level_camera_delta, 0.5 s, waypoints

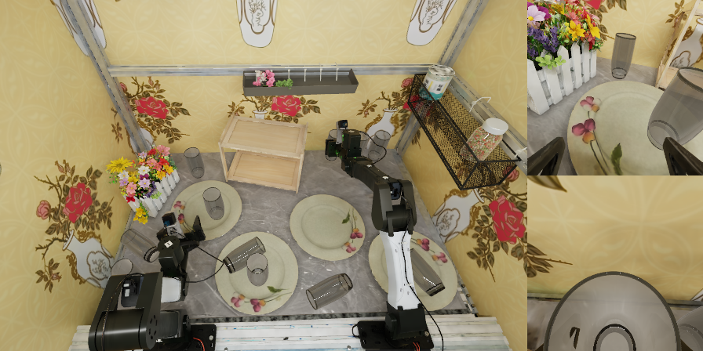R 293 776 829, -8 39 92, 100 0 8, 64. L -278 783 447, -12 22 97, 98 -14 15, 91. Camera 887, -1 77 64, 100 1 0

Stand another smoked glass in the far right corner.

R511517507503506500459 L500500500
